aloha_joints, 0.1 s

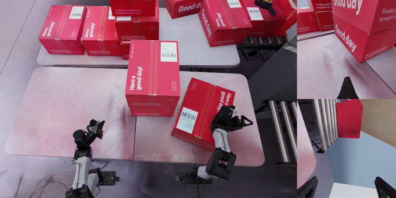R joints -22 91 53 9 72 -61, 279 -593 229, -11 -98 -15, -3 -15 99, 94. L joints 14 58 22 13 42 14, 317 272 190, 83 -48 -28, -50 -87 1, 0. Camera -17 0 1248, 42 -1 -91, -1 -100 1
[0.246, 1.004, 0.393, 0.231, 0.737, 0.245, 0.00, -0.382, 1.592, 0.917, 0.155, 1.262, -1.066, 1.00]

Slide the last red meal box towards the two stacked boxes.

[0.246, 1.004, 0.393, 0.231, 0.737, 0.245, 0.00, -0.384, 1.531, 0.974, -0.006, 1.235, -1.077, 1.00]
